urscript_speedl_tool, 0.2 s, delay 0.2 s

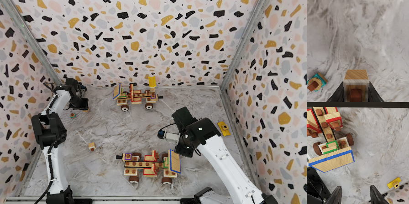R 99 683 312, -11 97 24, 31 -19 93, 45. L -461 843 651, 3 96 28, 99 0 -11, 30. Camera 907, -2 77 63, 100 3 0

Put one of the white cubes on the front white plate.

speedl(in_tool([0.000, 0.000, 0.000, 0.00, 0.00, 0.00]), a=5) # right
rq_move(131) # right
speedl(in_tool([-0.055, 0.292, -0.102, -0.05, -0.04, -0.01]), a=5) # left
rq_move(255) # left
